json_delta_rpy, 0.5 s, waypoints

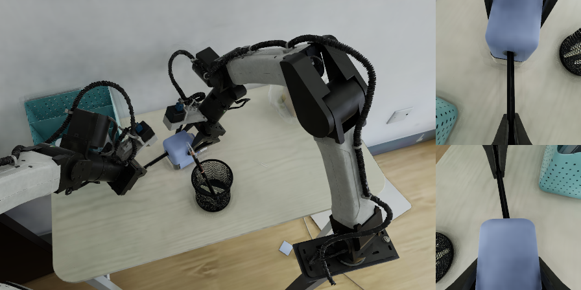R 323 -25 60, -25 68 -69, 94 34 0, 57. L 267 89 66, 25 -51 -82, -86 -50 5, 6. Camera -122 2 740, 52 -13 -84, -23 -97 0

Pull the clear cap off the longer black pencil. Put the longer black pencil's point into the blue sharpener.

{"right": {"position": {"x": -1.7, "y": 2.0, "z": -1.1}, "rotation": {"roll": -0.3, "pitch": 0.2, "yaw": 0.3}, "grip": 0.50}, "left": {"position": {"x": 10.9, "y": -3.6, "z": -11.7}, "rotation": {"roll": -9.5, "pitch": -7.4, "yaw": -7.7}, "grip": 0.00}}
